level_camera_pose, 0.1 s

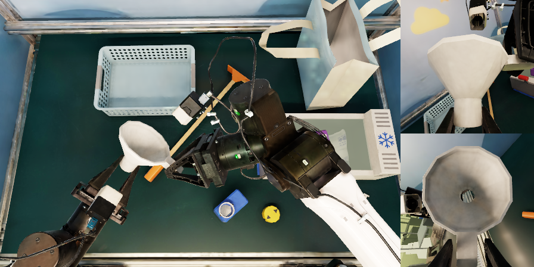R -48 513 94, -90 40 -16, 22 75 62, 37. L -145 535 98, 54 -2 84, 79 37 -50, 30. Camera 853, -1 96 29, 100 1 0
R488628274410540484522575562037 L464634275554498584579537450030

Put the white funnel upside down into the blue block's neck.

R488629273409540485523575562000 L464633274553498584579537451000
